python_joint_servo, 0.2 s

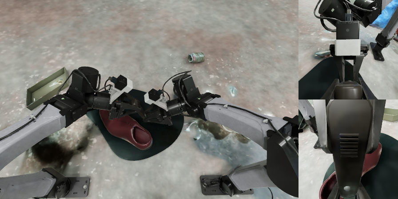R joints 32 92 54 -12 -57 -33, 235 -3 152, -15 90 -41, 98 7 -20, 26. L joints -29 79 52 -6 56 17, 246 31 219, 0 -95 -32, -98 -7 20, 31. Camera -4 1 724, 48 -3 -88, -1 -100 2
right.servo_j([0.552, 1.606, 0.947, -0.212, -0.994, -0.573])
right.gripper.move(0.026)
left.servo_j([-0.503, 1.383, 0.899, -0.103, 0.984, 0.295])
left.gripper.move(0.031)

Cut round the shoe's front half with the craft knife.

right.gripper.move(0.000)
left.gripper.move(0.053)
